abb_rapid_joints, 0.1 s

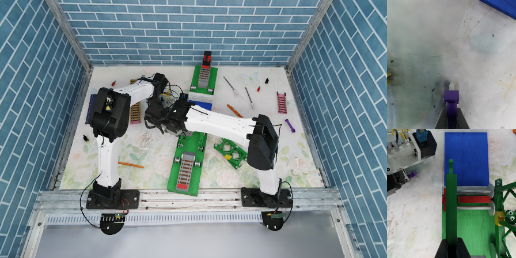R joints 65 114 103 -70 32 73, 255 34 167, 52 -9 -85, -18 -98 0, 11. L joints -21 124 89 -50 7 55, 387 137 19, 3 -14 -99, -97 -23 0, 9. Camera -171 13 890, 49 -3 -87, -1 -100 2
T_ROB_R: MoveAbsJ [64.8,113.7,102.7,-69.6,31.6,72.5], vmax, fine, tool0;
T_ROB_R: g_MoveTo 11.1;
T_ROB_L: MoveAbsJ [-20.7,124.4,89.2,-50.3,6.7,55.3], vmax, fine, tool0;
T_ROB_L: g_MoveTo 9.3;

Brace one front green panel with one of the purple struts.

T_ROB_R: MoveAbsJ [64.8,113.4,101.9,-68.9,31.2,72.6], vmax, fine, tool0;
T_ROB_R: g_MoveTo 30.3;
T_ROB_L: MoveAbsJ [-20.7,124.5,89.3,-50.5,6.7,55.3], vmax, fine, tool0;
T_ROB_L: g_MoveTo 0.0;
